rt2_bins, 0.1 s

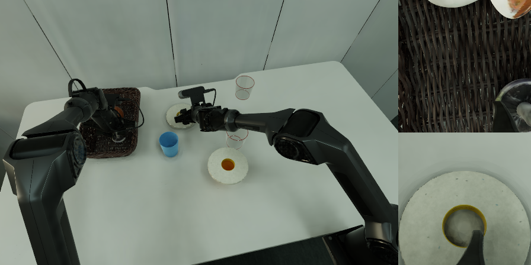R 536 -7 47, 71 4 -70, 8 -100 1, 63. L 500 274 50, 19 -4 -98, -23 -97 -1, 40. Camera 1 96 711, 55 -13 -83, -22 -98 0

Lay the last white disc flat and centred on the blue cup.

0 129 128 127 128 128 128 92 128 128 128 128 128 128 153
